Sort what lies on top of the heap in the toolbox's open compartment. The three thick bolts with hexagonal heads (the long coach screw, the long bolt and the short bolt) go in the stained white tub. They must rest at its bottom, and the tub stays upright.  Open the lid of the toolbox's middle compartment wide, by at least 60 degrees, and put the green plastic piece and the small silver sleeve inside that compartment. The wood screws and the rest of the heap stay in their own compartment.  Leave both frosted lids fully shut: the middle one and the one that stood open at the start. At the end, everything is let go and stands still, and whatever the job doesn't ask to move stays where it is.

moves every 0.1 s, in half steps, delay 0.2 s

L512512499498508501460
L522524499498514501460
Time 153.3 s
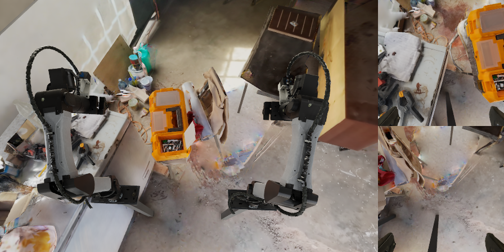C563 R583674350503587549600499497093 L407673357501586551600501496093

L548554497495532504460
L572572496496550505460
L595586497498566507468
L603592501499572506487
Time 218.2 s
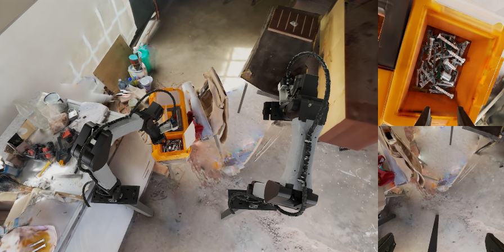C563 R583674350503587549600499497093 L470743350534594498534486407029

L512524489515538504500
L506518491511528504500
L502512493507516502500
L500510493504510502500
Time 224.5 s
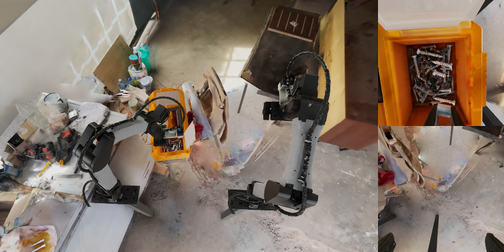C563 R583674350503587549600499497093 L473742348532595499508496400015

hold
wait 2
L485498516501498494500
L468494531503496490500
L440488560507494480500
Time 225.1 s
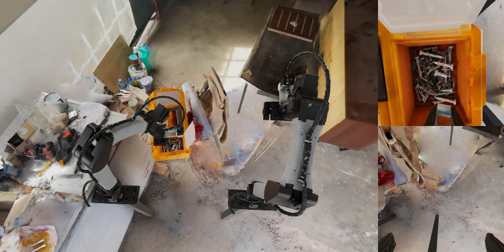C563 R583674350503587549600499497093 L473742348532595499508496400015

L426482578511492472500
L435488593513496468500
L453496597513500468500
L486508608512504469500
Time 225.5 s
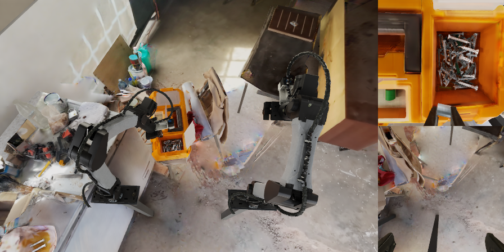C563 R583674350503587549600499497093 L460739361540591507519500402015

L505518624511504472500
L514526612508504474500
L514530596508502477500
L514538562504504482500
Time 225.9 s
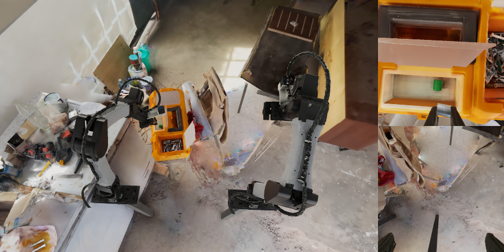C563 R583674350503587549600499497093 L457740380550585514521504402015

L514548539502504486500
L514552519500504490500
L513550510500504493500
L509538506500502493500
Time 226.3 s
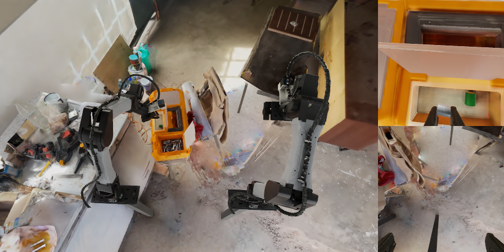C563 R583674350503587549600499497093 L458745388555582515521505402015

L508528501498502494500
L509526496496502495500
L506526491494502495500
L507528490494502495500
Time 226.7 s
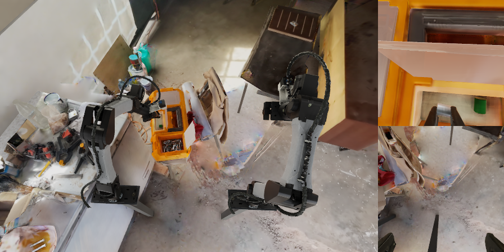C563 R583674350503587549600499497093 L458747390555582518521507402015

L506528491494502495500
L504526489494502495500
L503518490495502496500
L502508493
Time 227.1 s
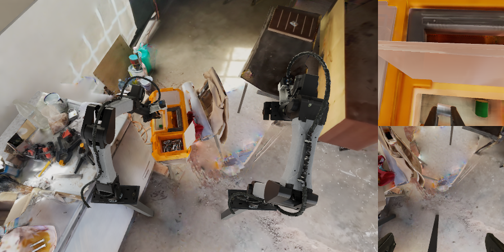C563 R583674350503587549600499497093 L459749389556581516520505402015

hold
hold
hold
hold
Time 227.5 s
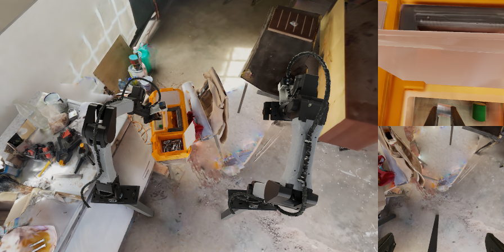C563 R583674350503587549600499497093 L459750388558580515520504402015

L497500500500500500514
L497500500500500500507
hold
hold
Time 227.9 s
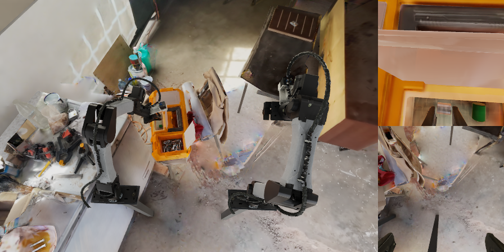C563 R583674350503587549600499497093 L459750388558580515520504402026

hold
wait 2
L494472499
L489446498
L493402500493486510495
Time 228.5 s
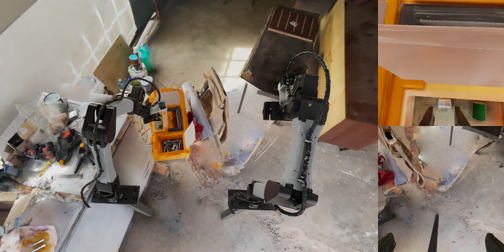C563 R583674350503587549600499497093 L459750388558580514520503402023

L502356509492472519495
L512334516490458527492
L516344505484450532492
L521394492477448532493
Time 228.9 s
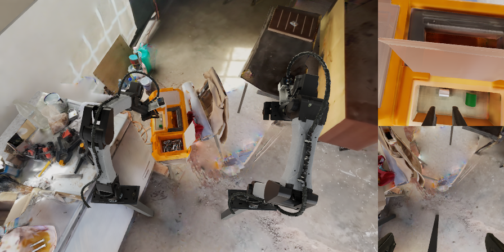C563 R583674350503587549600499497093 L458736390552584516528501404016

L521436484471448534495
L536470488470446537495
L555492497469444538495
L564514499471442539500
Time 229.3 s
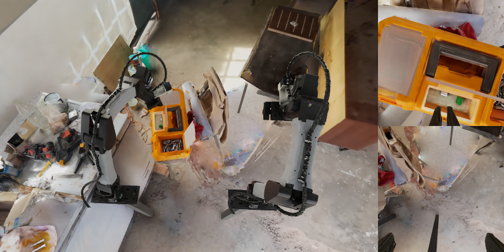C563 R583674350503587549600499497093 L466719391539590518546498411004

L560522497471442539500
L532526493478450534500
L508528494484458529500
L476550485490470523500
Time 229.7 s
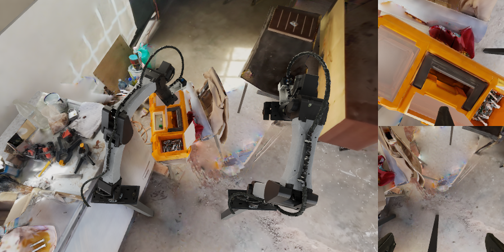C563 R583674350503587549600499497093 L482722393523596513563495423000

L461566491496480518500
L452566496502486513500
L452538509510490507500
L444480525522492499500
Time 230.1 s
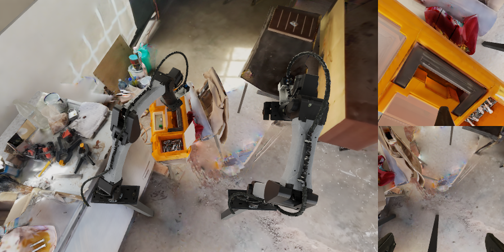C563 R583674350503587549600499497093 L479737387512599500571492430000

L438444531525494496500
L421442524523498498500
L410458517520500500500
L416494508515502504500
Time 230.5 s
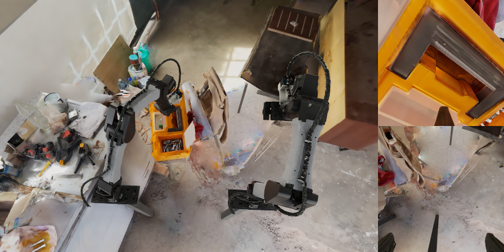C563 R583674350503587549600499497093 L469738388513599504574493433000

L429518505512504503500
L456526511514504502500
L476524515514504502500
L491510522517504500500
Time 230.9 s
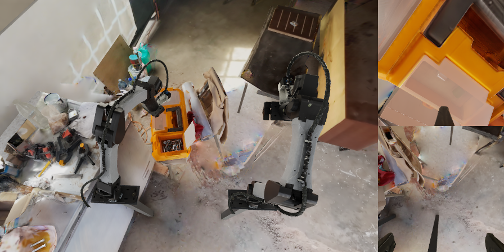C563 R583674350503587549600499497093 L455744385511599503574494433000

L498504524517504500500
L498504521513502500500
L499502518511500502500
L498508517511500502500
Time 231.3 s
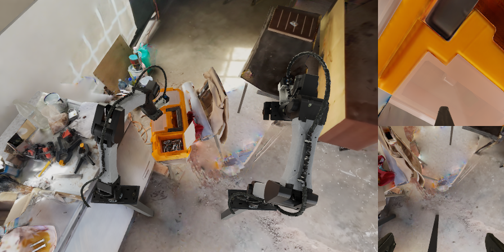C563 R583674350503587549600499497093 L454749386512599506573495432000

L496516511507500502500
L496514511507500502500
L496514511505500504500
L496514511505500504500
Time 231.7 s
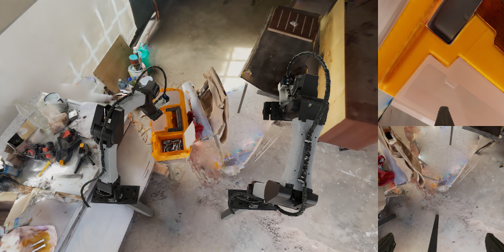C563 R583674350503587549600499497093 L455749386513599508573495432000

L497514512505498504500
L496514511505498504500
L496514511505498504500
L497514512505498504500
L496514511505498504500
L496514511506498505500
L496514511505498504500
L497514512505498504500
L496514511505498504500
L496514511505498504500
L496514511505498504500
L496514511505498504500
L496492508506498505500
L498468504505498504500
L504452492505496504516
L510436480505492504516
L527434450504480502511
L544438425504468502500
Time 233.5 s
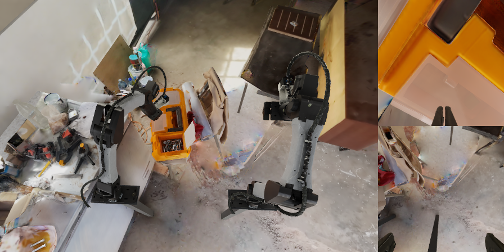C563 R583674350503587549600499497093 L455747386514599507573495432015

L562456386501454502500
L572468369498444501500
L569484379500438500500
L566490404504436499500
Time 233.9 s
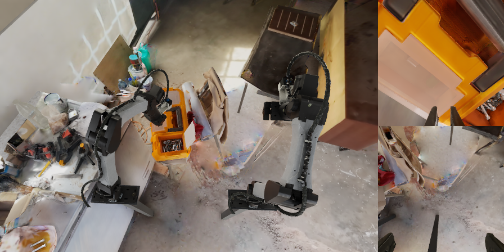C563 R583674350503587549600499497093 L464742367513599505581492442015

L556508438507442500500
L549524459508450501500
L534522482511460502500
L524518495511468502500
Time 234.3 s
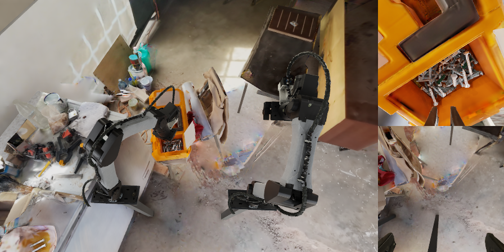C563 R583674350503587549600499497093 L475745350512599504592490462015

L510510507511476502500
L501506512511484504500
L496504511509490506500
L494502509509494508500
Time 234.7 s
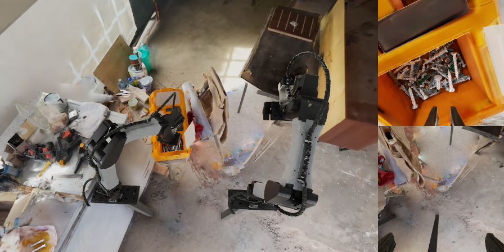C563 R583674350503587549600499497093 L479747349514599506595488472015

L493502508509496508500
L493502508507496510500
L495502506506496508500
L495500506504498505500
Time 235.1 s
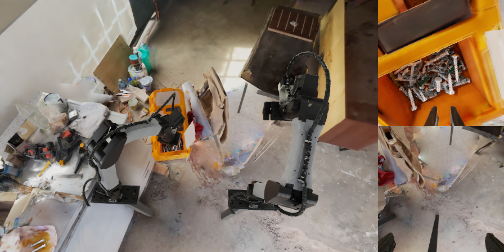C563 R583674350503587549600499497093 L479747349513599509596490473015

L496498505
L500496503
hold
hold
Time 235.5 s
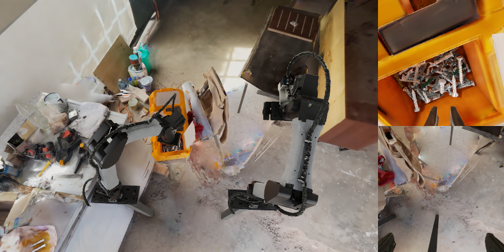C563 R583674350503587549600499497093 L478748350510599510596493474015

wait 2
L501496502
L502496503
L504496502
L504496502
L503520500
L502544499
L501558494
L497566492
L498552494
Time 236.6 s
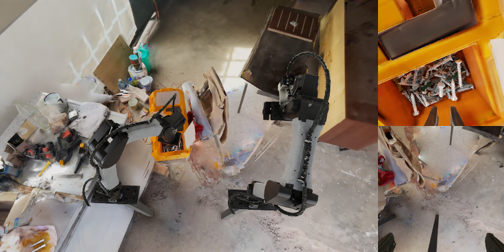C563 R583674350503587549600499497093 L479751350511599511596493474015

L500536497
L500526497
L498524494
L496526491
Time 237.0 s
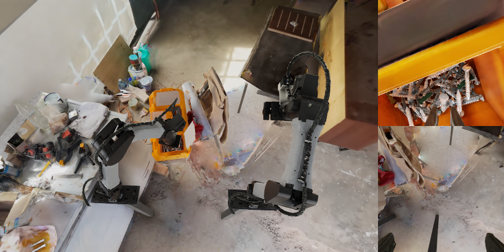C563 R583674350503587549600499497093 L479756350511599511596492474015

L493526490
L492526489
L492526489
L492524489
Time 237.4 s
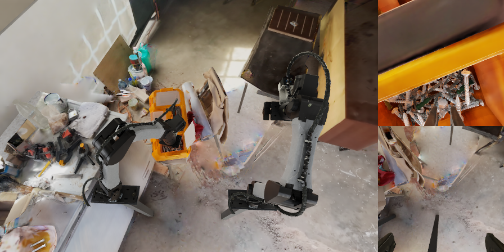C563 R583674350503587549600499497093 L479757351511599512596492474015

L492520489
L492518489
L492516489
L492516489
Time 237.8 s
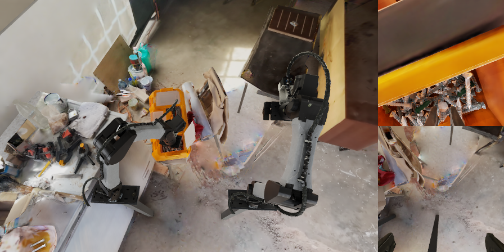C563 R583674350503587549600499497093 L479758351511599512596492474015

L492514489
L497510492
L500504497
hold
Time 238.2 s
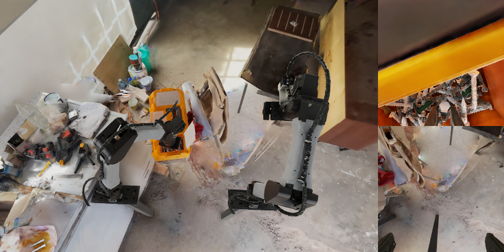C563 R583674350503587549600499497093 L478760350510599511596493474015

hold
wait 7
L499500498498500501495
L499500498500500500495
L499500498500500500494
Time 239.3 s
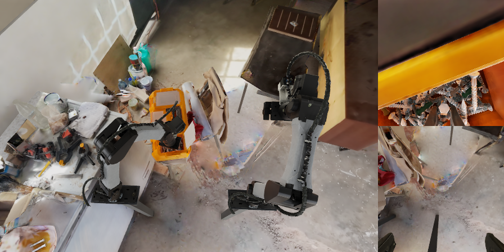C563 R583674350503587549600499497093 L479760350511599511596493474014

L500500500500500500495
L500500500500500500495
L500500500500500500495
L500500500500500500495
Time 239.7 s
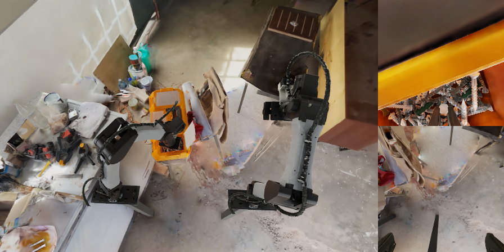C563 R583674350503587549600499497093 L479760350511599511596493474010

L500494500502500499506
L500488500
L500470500505500496500
L498452501506500495500
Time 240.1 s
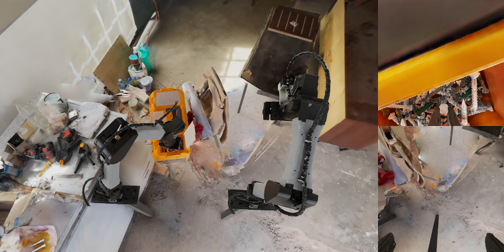C563 R583674350503587549600499497093 L479760350511599511596493474010

L498424501505500496500
L501400504503500498500
L506396508503500498500
L510400510503500498500
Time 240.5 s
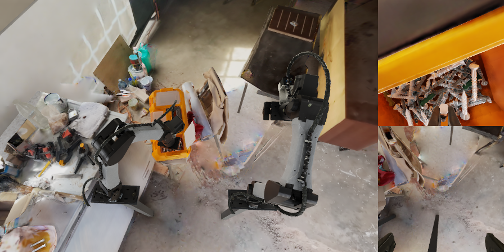C563 R583674350503587549600499497093 L477755348509599509596494474010

L505426506
L501450502
L502464503
L506466508504500495500
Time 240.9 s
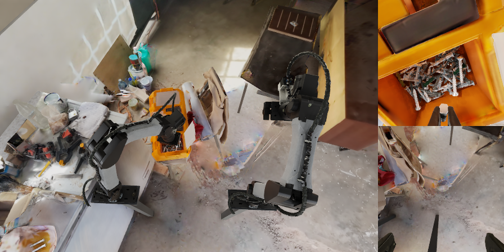C563 R583674350503587549600499497093 L478747349509599509596494474010

L511466512507500492500
L514466515507500492500
L514468515507500492500
L511476512505500494500
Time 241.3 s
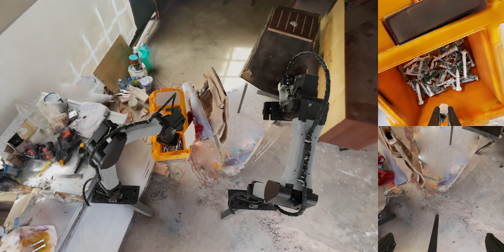C563 R583674350503587549600499497093 L477746348508599508596495474010

L504488505
hold
L497504500
hold
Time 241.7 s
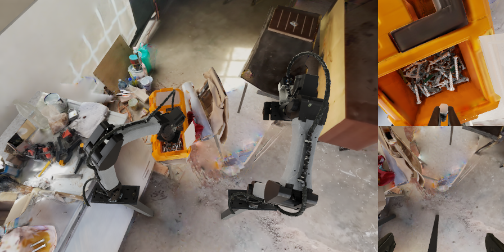C563 R583674350503587549600499497093 L479742350511599511596493474010

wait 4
L499504498
hold
L499504498
R486510501500492500460 L479484496
R474518502500484500460 L464466495
R440542503501466502460 L426436495501496502500
R412556506505448504460 L393414500501490502500
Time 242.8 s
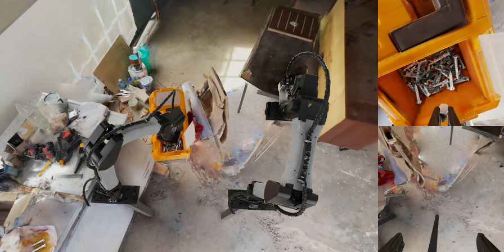C563 R582675350502588548600499498054 L478741349511599510596492473010

R386568508509432506460 L359414508501476502500
R376570515512424506474 L342424513500464503500
R370570520515420506491 L331442511498458504500
R367570522516418508500 L332450508496456505500
